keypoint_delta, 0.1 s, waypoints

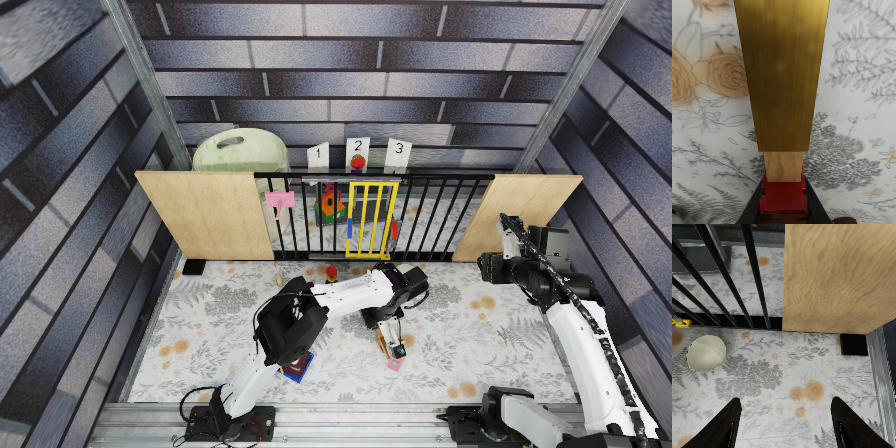R 391 656 434, -1 72 70, 100 -2 4, 67. L 118 850 364, -5 99 11, -94 -1 -34, 23. Camera 886, 1 77 64, 100 -1 0

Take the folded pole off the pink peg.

R499500500497501500506500500 L499502499522500508478500492
